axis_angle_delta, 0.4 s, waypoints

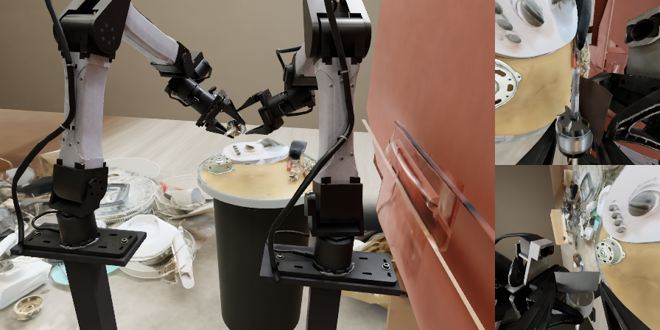R 405 -15 146, 16 87 -47, -7 -46 -89, 59. L 369 3 136, 9 -78 -62, 3 -62 78, 42. Camera -515 -166 404, 91 14 -38, 15 -99 0

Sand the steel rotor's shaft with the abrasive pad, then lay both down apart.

right position: 2.7 1.0 -2.0; rotation: -0.61 -0.18 0.78 5.4; gripper: 1.8
left position: -0.3 -0.1 0.2; rotation: 0.00 0.30 -0.95 0.6; gripper: 0.0
